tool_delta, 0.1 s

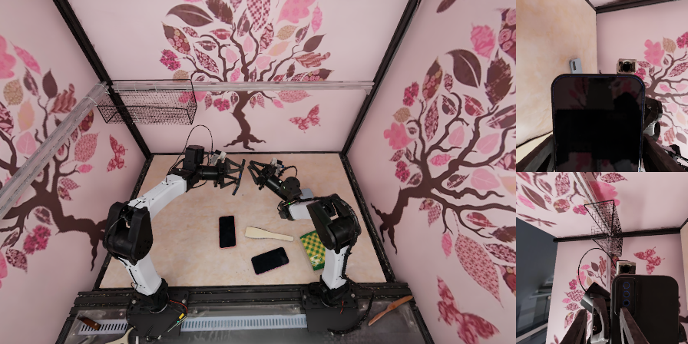R -22 630 552, -78 -28 56, -31 95 4, 28. L -80 660 531, 92 33 21, 34 -94 -1, 75. Camera 893, 0 77 64, 100 0 0

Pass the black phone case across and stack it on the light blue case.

R500500500500500500499 L489504509500496501488
